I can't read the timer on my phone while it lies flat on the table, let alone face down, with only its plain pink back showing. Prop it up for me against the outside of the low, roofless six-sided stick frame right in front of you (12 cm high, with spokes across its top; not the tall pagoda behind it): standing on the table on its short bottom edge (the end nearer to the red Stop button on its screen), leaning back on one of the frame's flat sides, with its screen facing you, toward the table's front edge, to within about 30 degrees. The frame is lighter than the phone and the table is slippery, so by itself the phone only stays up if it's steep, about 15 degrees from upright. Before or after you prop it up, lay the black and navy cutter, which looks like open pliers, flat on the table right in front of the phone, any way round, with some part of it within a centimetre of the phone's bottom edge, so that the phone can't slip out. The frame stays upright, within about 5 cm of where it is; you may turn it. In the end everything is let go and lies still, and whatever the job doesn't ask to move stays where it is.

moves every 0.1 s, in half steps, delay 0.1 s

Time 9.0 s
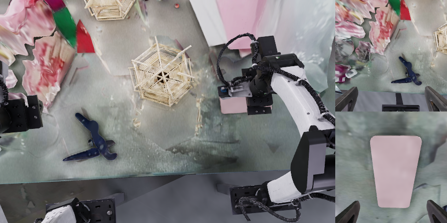C579 R568724307500600498492502600094 L421663286494590544600502509094

hold
hold
hold
hold
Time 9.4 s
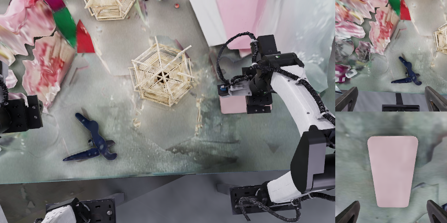C579 R568724308500600499494501600094 L421663286494590544600502509094

R500506502
R500512500
R498530500
R498546500
R498562500
R499572496
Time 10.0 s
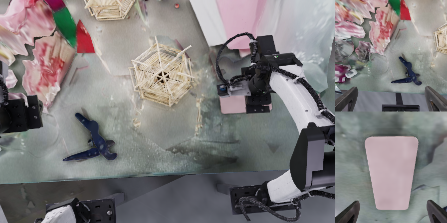C579 R568727308500600498494502600094 L421663286494590544600502509094

R498562500
R497552504
R499536506506500501500
R500528502
